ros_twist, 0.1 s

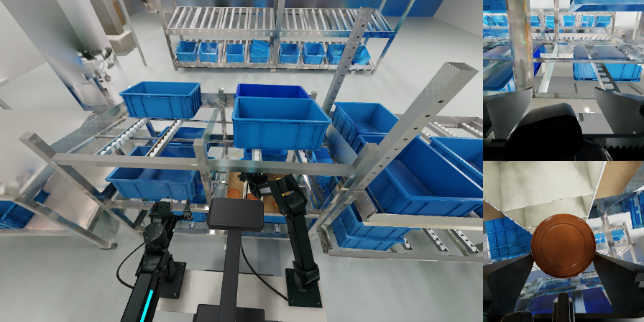R 515 -66 94, 82 3 -57, 8 98 17, 72. L 245 255 259, 100 -3 -9, 3 100 -1, 84. Camera -113 -30 951, 65 3 -76, 5 -100 0

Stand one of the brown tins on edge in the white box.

right_twist: {linear: {x: 0.011, y: -0.015, z: -0.026}, angular: {x: -0.54, y: -0.07, z: 0.23}}
right_gripper: {position: 0.046}
left_twist: {linear: {x: 0.000, y: 0.000, z: 0.000}, angular: {x: 0.00, y: 0.00, z: 0.00}}
left_gripper: {position: 0.084}
